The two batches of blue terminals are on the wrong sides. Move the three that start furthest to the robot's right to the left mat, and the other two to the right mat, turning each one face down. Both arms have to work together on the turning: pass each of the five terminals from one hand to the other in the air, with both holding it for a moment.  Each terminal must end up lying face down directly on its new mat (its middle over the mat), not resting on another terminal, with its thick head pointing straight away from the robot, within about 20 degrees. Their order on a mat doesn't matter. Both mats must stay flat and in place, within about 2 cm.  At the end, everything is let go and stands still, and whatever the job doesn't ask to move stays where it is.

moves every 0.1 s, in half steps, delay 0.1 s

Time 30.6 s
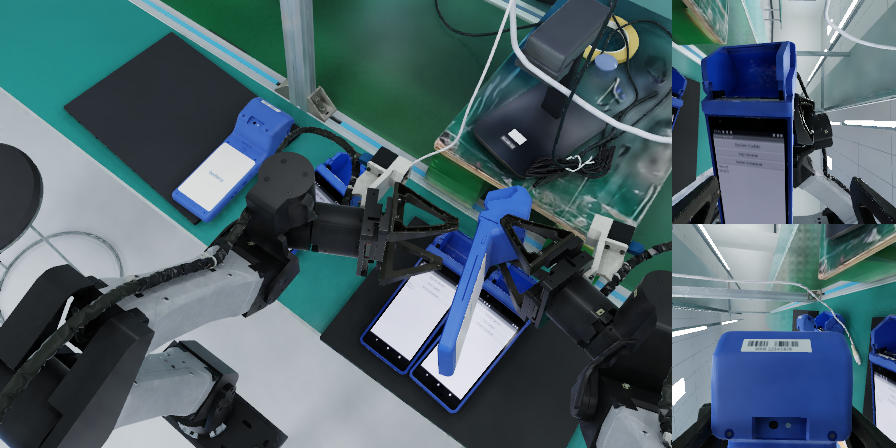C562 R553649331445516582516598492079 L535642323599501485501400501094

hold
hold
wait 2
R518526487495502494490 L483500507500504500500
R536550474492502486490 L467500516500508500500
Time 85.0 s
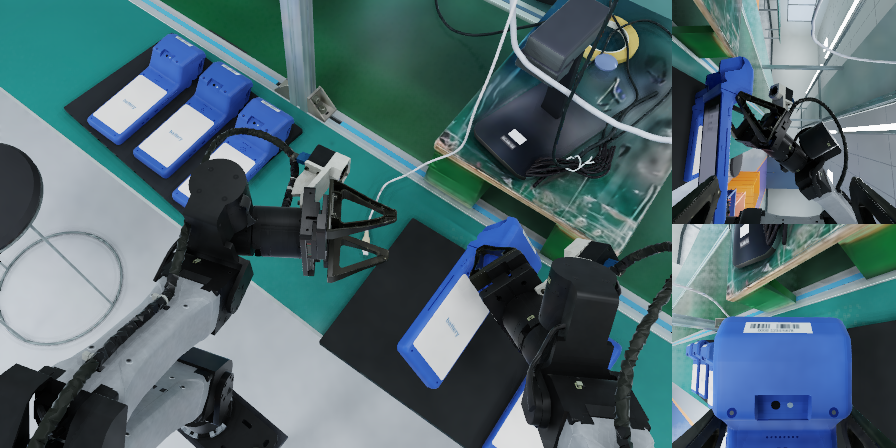C562 R554665326494562578562564454078 L519642326600500495500400502093

R539498499472518421490
R529514509470514428490
R524564510463510443490
R521602502457508455490
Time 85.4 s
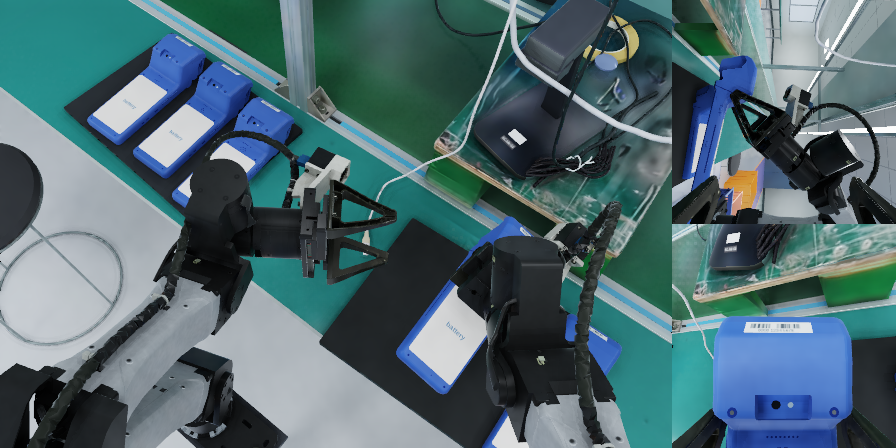C562 R555665326519569570577533446078 L519643325600501495501400504093

R524606492462508468490
R523594491468506476490
R522564496478506484490
R517552500482506486490
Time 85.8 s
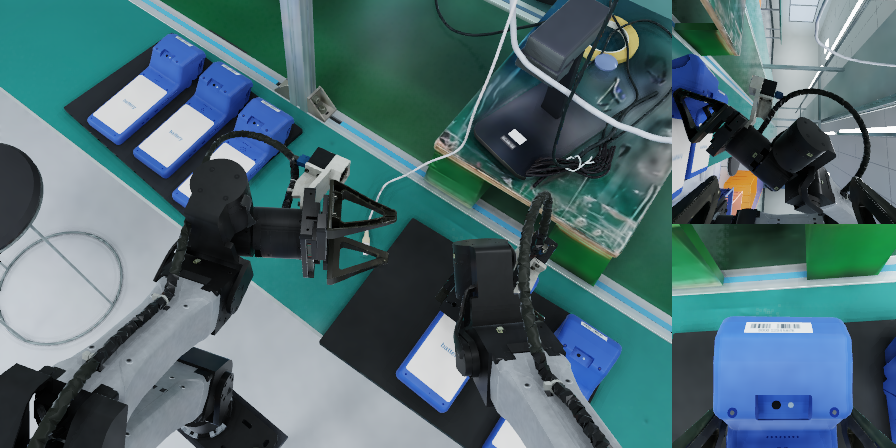C562 R556683325529579554580512441078 L519643325600501495501400504093

R514542499486504488490
R514538499486504488490
R516528501489504488490
R516526501492504489490
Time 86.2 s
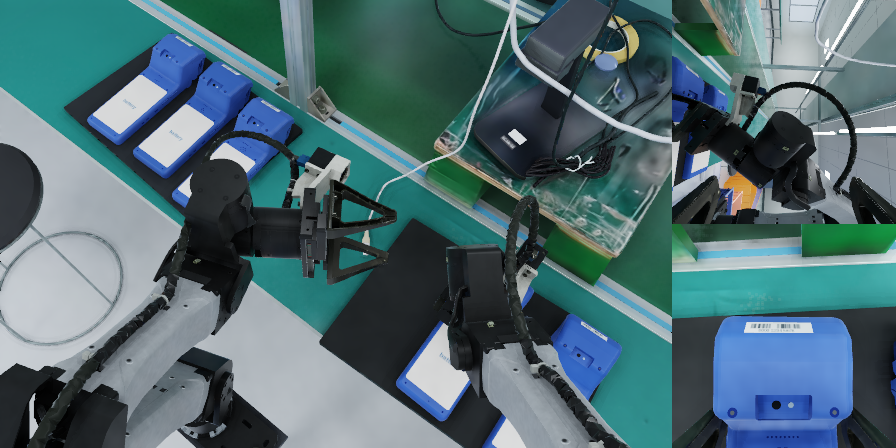C562 R556690323530582549580506441078 L519643325600501495501400504093

R514516502495504489490
R515512504495504489490
R515512504495504489490
R515512504495504489490
R514510502495504489490
R514512502495504489490
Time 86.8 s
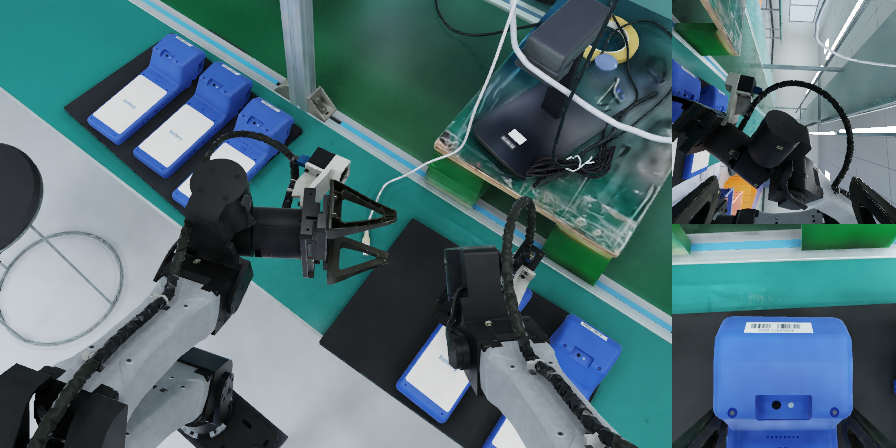C562 R556691323530582548580505441078 L519643325600501495501400504093

R514514492491504491516
R511516482488504494516
R511506460481504494512
R506500436472504496500
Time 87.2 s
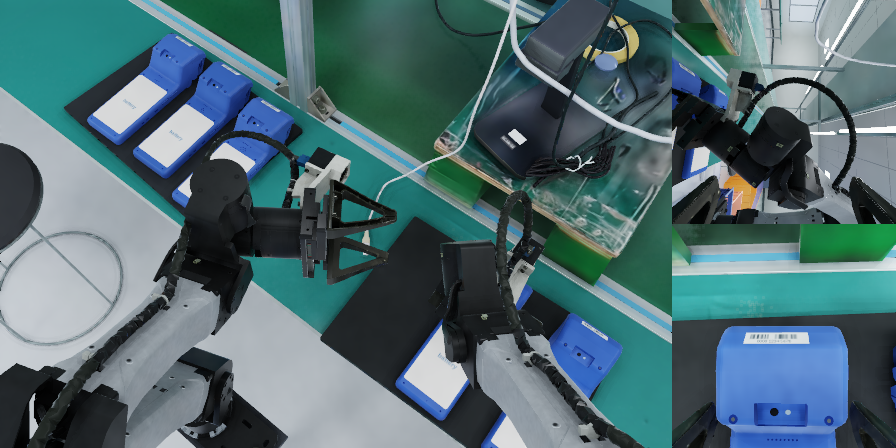C562 R557690325534581548580502439092 L519643325600501495501400504093

R495458425472504498500
R485410425477502499500
R478364439491502501500
R475348456500502503500
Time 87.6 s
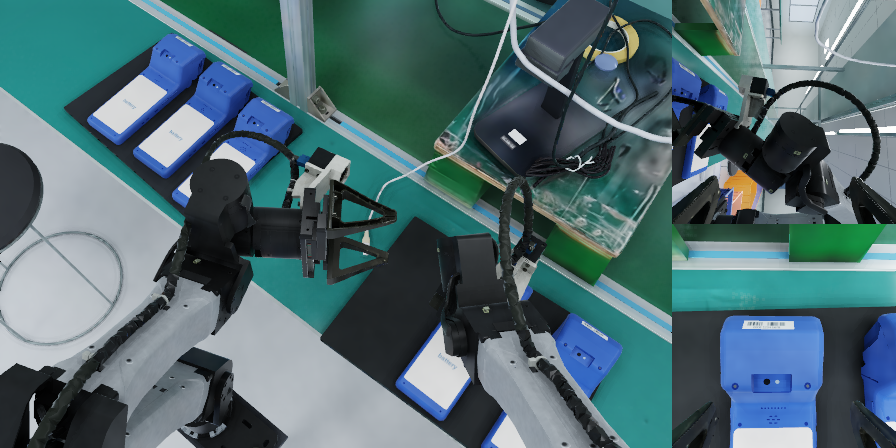C562 R556681321536582544579498439093 L519643325600501495501400504093

R481388460497502502500
R486434461491502501500
R496488454484502502500
R500510453481502501500
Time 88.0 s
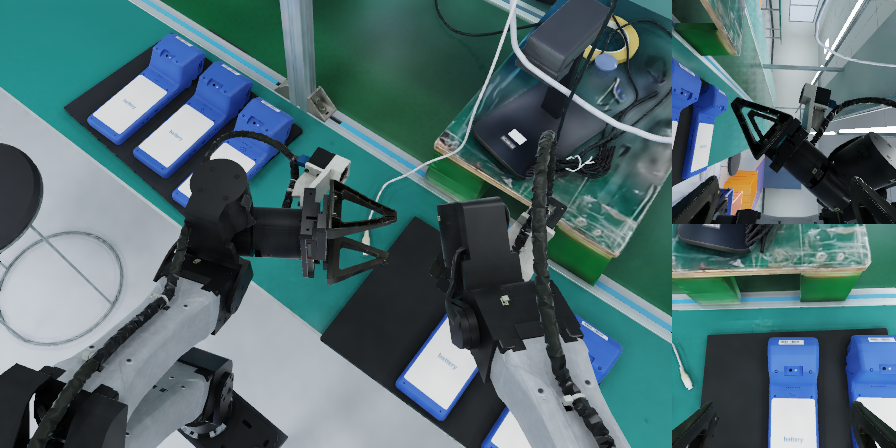C562 R553659323535578552580504440093 L519643325600501495501400504093

R501514457484502502500
R499512464487502502500
R499510468490500503500
R499508468490500503500
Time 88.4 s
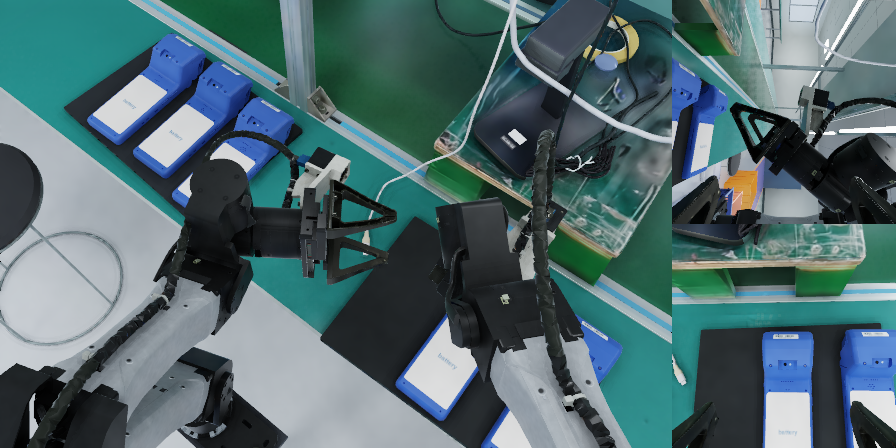C562 R553660321535580549579502439093 L519643325600501495501400504093

R499508471491500501500
R498510477492500503500
R497514485494500502500
R496516491494500502500
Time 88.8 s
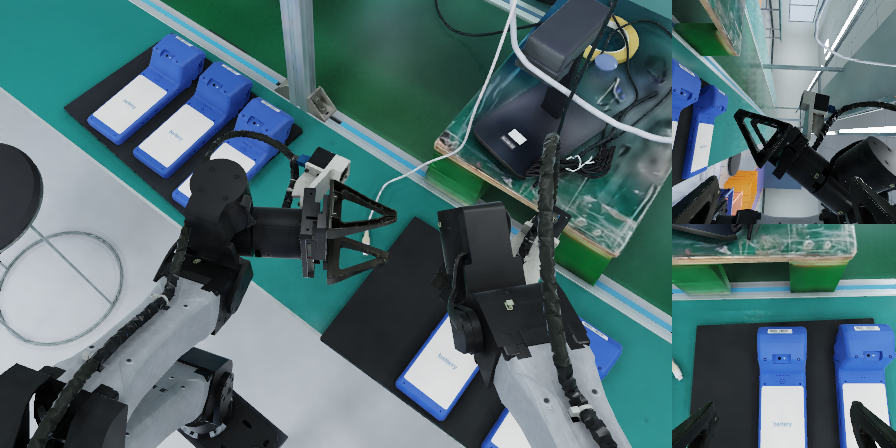C562 R553659318535581547579501439093 L519642325600501495501400504093

R496510495
R497506500
R498504501
hold
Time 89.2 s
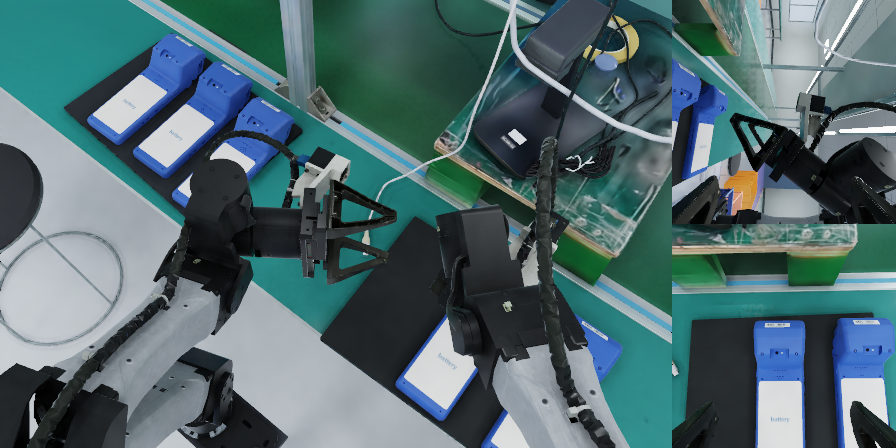C562 R553660317535582546579500439093 L519642325600501495501400504093

hold
hold
hold
hold
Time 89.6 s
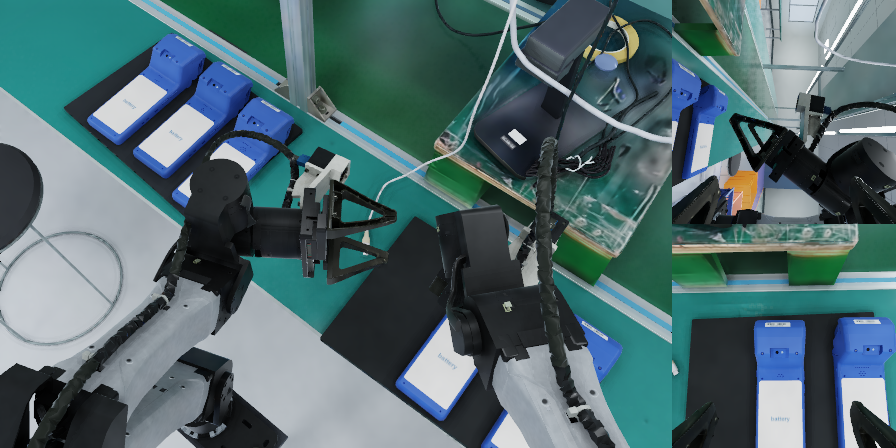C562 R553660317535582545579501439093 L519642325600501495501400504093

hold
hold
hold
hold
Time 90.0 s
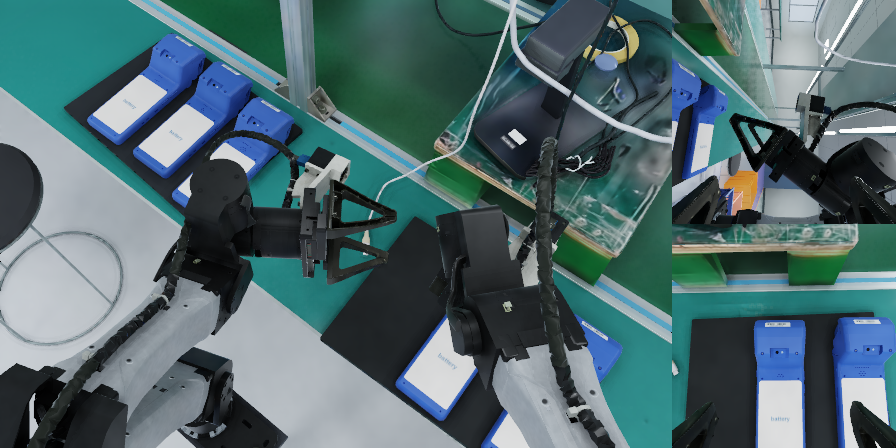C562 R553660317535582545579501439093 L519642325600501495501400504093

hold
hold
hold
hold
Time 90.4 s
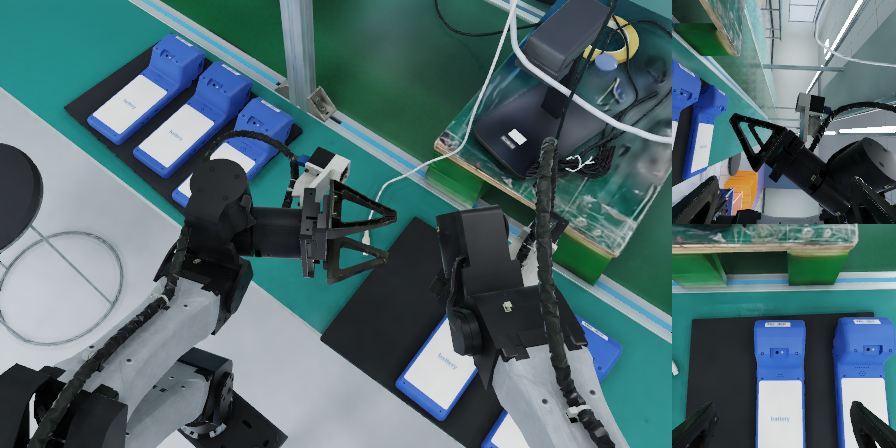C562 R553660317535582545579501439093 L519642325600501495501400504093

done
